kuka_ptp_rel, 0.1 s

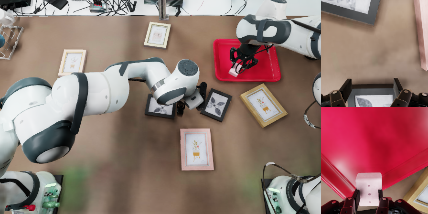R joints 24 31 -13 -105 20 124 34, 574 -369 77, -21 13 -97, -56 -83 1, 35. L joints -58 48 -3 -82 3 130 38, 377 -88 45, 0 0 -100, -99 14 0, 75. Camera 10 -22 973, 36 3 -93, 2 -100 -3

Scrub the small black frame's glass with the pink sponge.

R: PTP_REL {A1 -1.90, A2 1.65, A3 0.02, A4 2.75, A5 -0.65, A6 -2.04, A7 -3.74}
R: GRIP(0.3)
L: PTP_REL {A1 0.00, A2 0.04, A3 0.00, A4 -0.07, A5 -0.03, A6 0.16, A7 -0.01}
L: GRIP(74.3)
